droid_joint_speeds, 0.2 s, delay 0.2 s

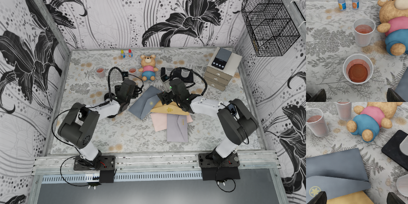R joints 35 96 49 8 0 1, 361 -50 99, 64 44 -63, 58 -82 1, 76. L joints -30 96 46 8 -23 -21, 397 152 96, 81 0 -59, 0 -100 -1, 76. Camera -166 21 995, 46 -1 -89, -3 -100 0

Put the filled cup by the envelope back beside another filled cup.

[-0.01, -0.01, 0.00, 0.01, -0.01, 0.00, 0.17, 0.00, 0.00, -0.01, 0.01, 0.00, 0.00, 0.18]
